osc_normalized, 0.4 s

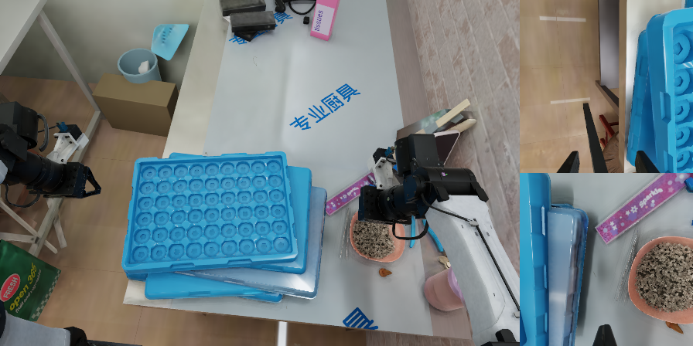R 333 -245 166, 20 25 -95, 5 -97 -25, 0. L 327 352 168, 20 -23 -95, -3 -97 23, 44. Camera 48 -32 826, 48 2 -88, 9 -100 2

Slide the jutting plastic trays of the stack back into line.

[0.001, 0.048, -0.054, 0.017, 0.029, 0.012, 1.00, 0.004, -0.006, -0.053, -0.028, 0.032, -0.004, 0.09]
